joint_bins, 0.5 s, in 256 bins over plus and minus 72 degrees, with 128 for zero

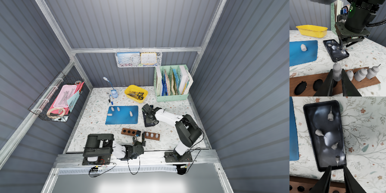R joints 39 93 59 -42 13 37, 279 -125 60, 30 -2 -95, -1 -100 2, 27. L joints -87 111 32 53 -61 -29, 168 -46 70, 90 -37 -22, -36 -93 10, 19. Camera -130 -60 892, 63 -1 -77, -3 -100 -1

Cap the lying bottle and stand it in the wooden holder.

128 129 128 128 128 129 76 128 128 127 131 128 129 40
